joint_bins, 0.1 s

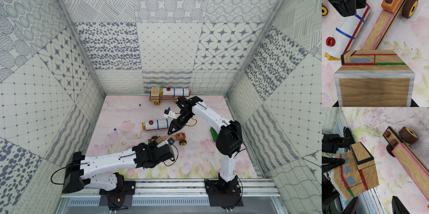R joints 30 115 105 -82 -47 -19, 266 -7 184, -39 62 -68, 57 -41 -71, 42. L joints -73 73 58 -53 -35 -11, 170 71 168, 60 -15 -79, -68 -61 -41, 63. Camera -112 59 894, 63 -1 -78, -1 -100 0

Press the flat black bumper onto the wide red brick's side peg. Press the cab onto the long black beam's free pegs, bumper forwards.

126 132 126 133 129 128 123 133 130 133 124 131 123 66
